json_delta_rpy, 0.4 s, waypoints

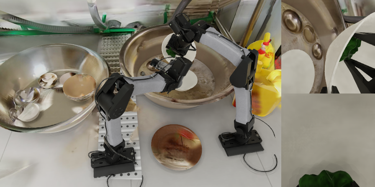R 414 -51 273, 60 10 -79, -41 -81 -42, 53. L 323 -30 252, 92 -23 -33, 22 -41 89, 7. Camera -436 254 944, 65 -11 -75, -16 -99 0

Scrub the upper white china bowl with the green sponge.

{"right": {"position": {"x": 8.1, "y": -69.7, "z": -10.1}, "rotation": {"roll": -8.4, "pitch": 2.3, "yaw": -4.3}, "grip": 0.54}, "left": {"position": {"x": -9.9, "y": -5.3, "z": -16.3}, "rotation": {"roll": 3.8, "pitch": 1.8, "yaw": -2.8}, "grip": 0.00}}
